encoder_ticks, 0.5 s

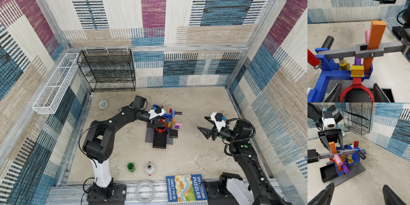R joints -11 50 27 2 -57 -19, 280 -214 223, 66 73 -21, 74 -67 -1, 73. L joints -24 109 76 -23 62 54, 334 -6 158, -12 -91 -40, -99 14 0, 47. Camera -112 48 915, 62 0 -79, -3 -100 -2
1923,2617,2355,2070,1397,1836,73,1775,3288,2909,1783,2750,2666,47

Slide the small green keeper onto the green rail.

1923,2617,2355,2070,1397,1836,73,1777,3175,2965,1598,2666,2563,54
